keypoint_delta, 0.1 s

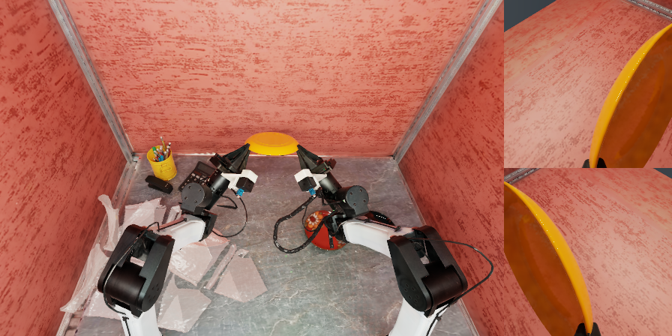R 137 521 515, -61 -50 61, 66 -75 5, 3. L -5 517 512, 63 -50 60, 63 77 -2, 3. Camera 870, 1 76 65, 100 -2 0

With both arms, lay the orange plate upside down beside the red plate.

R496505501498501498491507499 L498505502496499502501506504
